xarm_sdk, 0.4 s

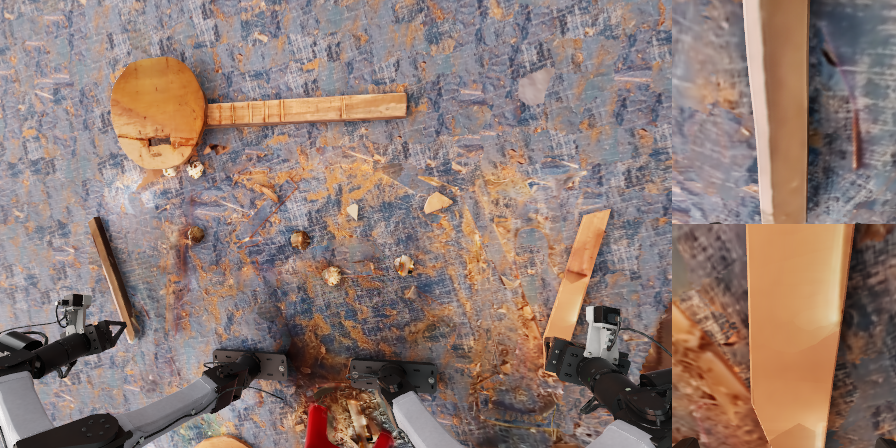R 120 -529 66, 0 2 -100, -20 -98 -2, 77. L 102 523 69, 0 0 -100, 25 -97 0, 56. Camera 452 -206 803, -11 19 -98, -2 -98 -19
right.set_servo_cartesian([119.6, -528.8, 66.1, -178.9, 0.1, -11.6])
right.set_gripper_position(708)
left.set_servo_cartesian([101.7, 523.4, 69.4, 179.8, 0.3, 14.7])
left.set_gripper_position(520)

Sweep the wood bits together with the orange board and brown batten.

right.set_servo_cartesian([119.5, -530.7, 22.0, -179.3, -0.1, -12.6])
right.set_gripper_position(707)
left.set_servo_cartesian([101.4, 524.6, 24.5, 180.1, -0.1, 15.2])
left.set_gripper_position(511)
